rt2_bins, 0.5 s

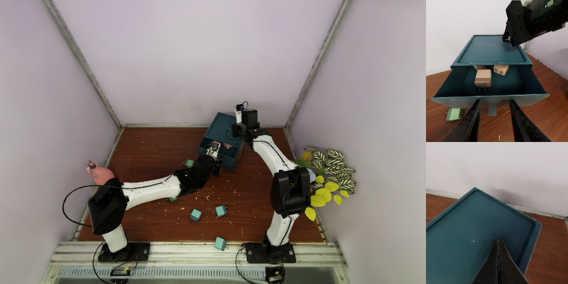R 527 -184 242, 79 18 -59, 23 -97 1, 0. L 356 -75 214, 86 -36 -37, -39 -92 0, 47. Camera -113 -58 898, 63 0 -77, 1 -100 1

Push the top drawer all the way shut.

0 126 127 124 127 132 128 255 166 115 126 128 129 131 136
